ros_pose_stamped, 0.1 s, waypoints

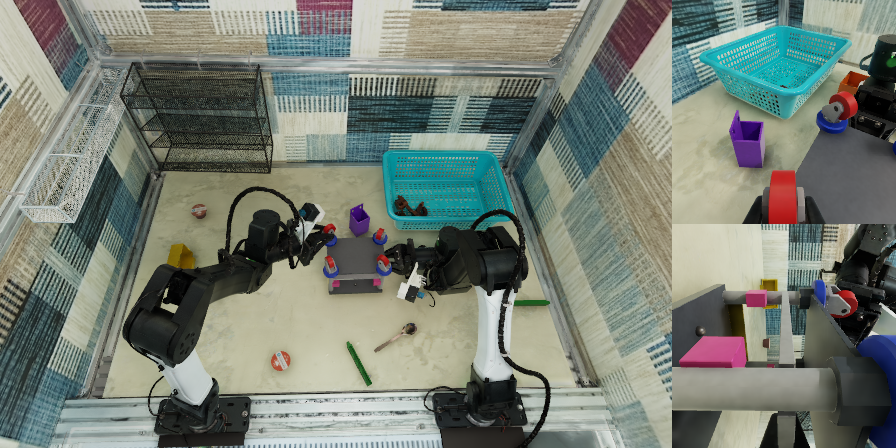R 345 -99 81, -2 100 0, 1 0 100, 6. L 378 31 159, 48 -83 -29, -86 -51 4, 21. Camera -168 33 982, 57 -3 -82, -2 -100 1
right_pose: {position: {x: 0.3451, y: -0.0990, z: 0.0815}, orientation: {x: 0.005, y: -0.708, z: -0.706, w: 0.012}}
right_gripper: {position: 0.0056}
left_pose: {position: {x: 0.3776, y: 0.0312, z: 0.1592}, orientation: {x: 0.703, y: -0.388, z: 0.511, w: 0.308}}
left_gripper: {position: 0.0210}

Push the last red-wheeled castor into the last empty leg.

right_pose: {position: {x: 0.3452, y: -0.0991, z: 0.0812}, orientation: {x: 0.005, y: -0.708, z: -0.706, w: 0.012}}
right_gripper: {position: 0.0000}
left_pose: {position: {x: 0.3883, y: 0.0251, z: 0.1647}, orientation: {x: 0.699, y: -0.386, z: 0.522, w: 0.300}}
left_gripper: {position: 0.0000}
